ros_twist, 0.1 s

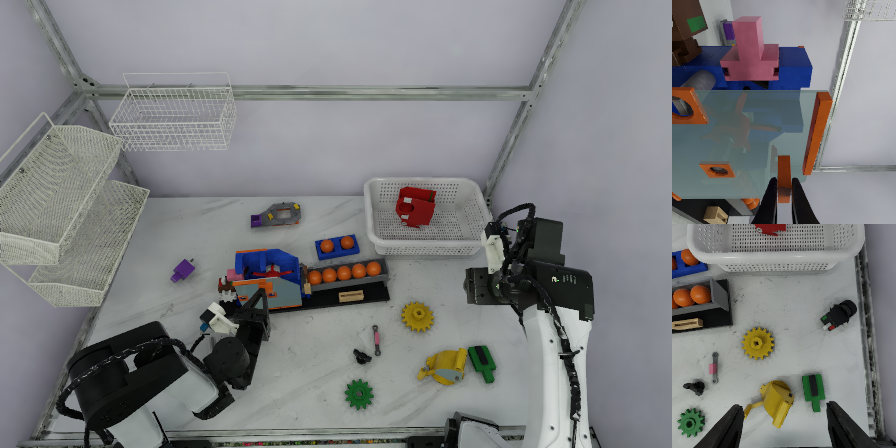R 248 -345 269, 51 0 -86, 0 -100 0, 58. L 302 113 147, 99 -15 1, -1 1 100, 9. Camera -120 -41 891, 65 -2 -76, -2 -100 1

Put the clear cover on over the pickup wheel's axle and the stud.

right_twist: {linear: {x: 0.000, y: 0.000, z: 0.000}, angular: {x: 0.00, y: 0.00, z: 0.00}}
right_gripper: {position: 0.059}
left_twist: {linear: {x: 0.020, y: 0.000, z: 0.000}, angular: {x: 0.00, y: 0.00, z: 0.00}}
left_gripper: {position: 0.000}
